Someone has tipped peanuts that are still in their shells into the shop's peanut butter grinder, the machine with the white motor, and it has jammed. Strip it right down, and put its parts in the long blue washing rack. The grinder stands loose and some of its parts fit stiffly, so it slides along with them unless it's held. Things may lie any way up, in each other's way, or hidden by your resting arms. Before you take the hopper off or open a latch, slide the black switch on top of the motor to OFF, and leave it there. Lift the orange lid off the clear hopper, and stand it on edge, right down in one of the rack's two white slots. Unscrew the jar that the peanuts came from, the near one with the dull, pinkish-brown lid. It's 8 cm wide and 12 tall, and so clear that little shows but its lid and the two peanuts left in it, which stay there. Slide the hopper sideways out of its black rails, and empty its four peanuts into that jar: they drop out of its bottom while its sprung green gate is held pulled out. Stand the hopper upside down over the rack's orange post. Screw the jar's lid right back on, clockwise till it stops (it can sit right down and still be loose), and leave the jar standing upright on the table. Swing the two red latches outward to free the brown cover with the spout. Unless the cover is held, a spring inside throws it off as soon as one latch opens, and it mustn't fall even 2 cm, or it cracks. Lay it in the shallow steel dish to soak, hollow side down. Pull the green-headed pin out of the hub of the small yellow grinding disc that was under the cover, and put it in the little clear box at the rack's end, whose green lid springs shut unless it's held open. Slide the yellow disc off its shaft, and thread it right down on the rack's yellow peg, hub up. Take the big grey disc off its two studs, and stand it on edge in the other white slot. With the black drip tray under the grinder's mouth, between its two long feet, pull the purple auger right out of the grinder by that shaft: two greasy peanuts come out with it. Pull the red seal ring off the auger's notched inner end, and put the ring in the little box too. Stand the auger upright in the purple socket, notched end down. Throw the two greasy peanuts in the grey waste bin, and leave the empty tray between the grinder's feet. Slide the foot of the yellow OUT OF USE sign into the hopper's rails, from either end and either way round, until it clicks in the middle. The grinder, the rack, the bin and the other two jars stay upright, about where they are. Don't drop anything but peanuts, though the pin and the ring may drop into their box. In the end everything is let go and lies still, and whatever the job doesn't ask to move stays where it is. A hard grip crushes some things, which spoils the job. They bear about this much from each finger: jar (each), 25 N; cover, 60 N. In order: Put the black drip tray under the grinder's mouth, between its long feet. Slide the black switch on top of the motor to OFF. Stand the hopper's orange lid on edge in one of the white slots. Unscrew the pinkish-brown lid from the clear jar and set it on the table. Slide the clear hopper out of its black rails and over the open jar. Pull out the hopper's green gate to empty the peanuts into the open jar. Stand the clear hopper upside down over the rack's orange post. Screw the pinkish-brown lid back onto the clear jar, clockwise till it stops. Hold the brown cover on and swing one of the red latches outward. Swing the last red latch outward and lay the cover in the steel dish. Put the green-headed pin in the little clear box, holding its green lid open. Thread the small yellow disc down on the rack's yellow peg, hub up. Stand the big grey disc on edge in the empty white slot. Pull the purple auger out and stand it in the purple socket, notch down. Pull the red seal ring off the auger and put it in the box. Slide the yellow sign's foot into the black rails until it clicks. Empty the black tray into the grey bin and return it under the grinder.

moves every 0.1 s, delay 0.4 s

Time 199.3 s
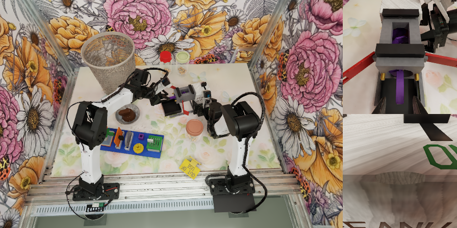C559 R541726404473528592596504527085 L497705395577559523528501404033

L503503502
L507505503
L510508504
L511510504
L509510503
L507508504
L504505504
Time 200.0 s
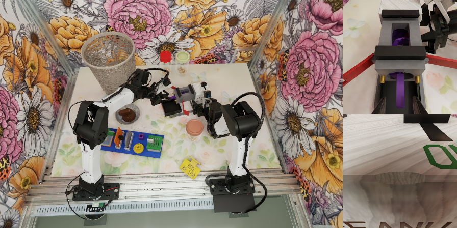C559 R541726404473528592596504527085 L499706395578559522527501404033

L501502505
L499501505500497501500
L498501504500497501500
L498501504500497501500
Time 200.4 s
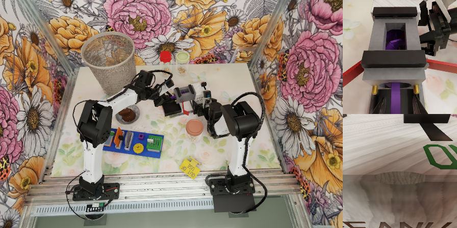C559 R541726404473528592596504527085 L502709395578559520525500403033

L497502503499497501500
L498502502
L498502502
L499502501
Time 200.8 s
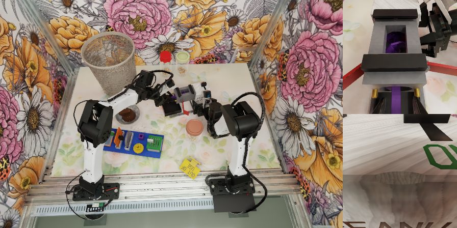C559 R541726404473528592596504527085 L503708396578558521525501403033

hold
hold
hold
L499501500500500500467
